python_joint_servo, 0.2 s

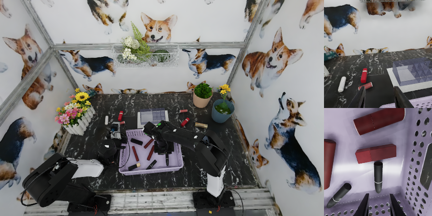R joints 47 106 78 -67 4 49, 223 -77 72, 0 -11 -99, 0 -99 11, 29. L joints -34 83 15 64 -27 1, 344 172 167, 99 -10 -5, -10 -99 -5, 41. Camera -129 -44 889, 64 -2 -77, -3 -100 0
right.servo_j([0.817, 1.848, 1.368, -1.167, 0.074, 0.861])
right.gripper.move(0.029)
left.servo_j([-0.587, 1.452, 0.267, 1.123, -0.478, 0.013])
left.gripper.move(0.041)

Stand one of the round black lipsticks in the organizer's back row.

right.servo_j([0.812, 1.879, 1.318, -1.071, 0.073, 0.855])
left.gripper.move(0.040)
